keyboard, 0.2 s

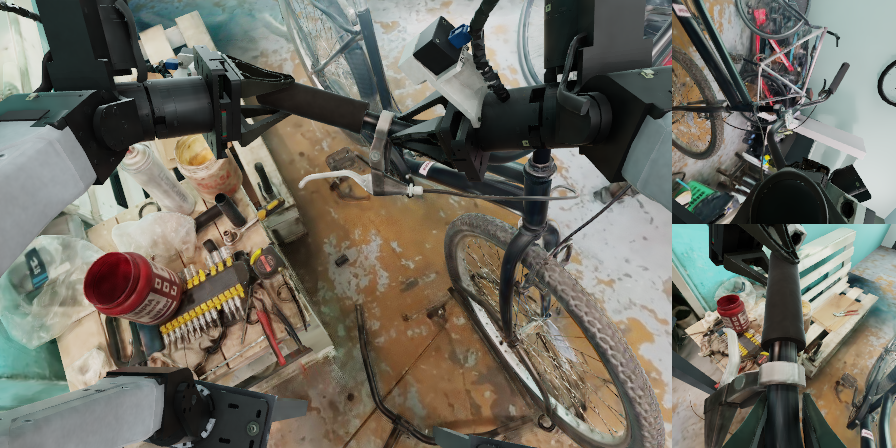R 48 372 275, -83 48 30, 34 0 94, 25. L -90 356 318, 83 38 41, 22 -90 38, 36. Camera 827, -7 91 40, 100 8 0

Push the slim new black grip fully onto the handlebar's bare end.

R> x25 L> d4 s2 x36
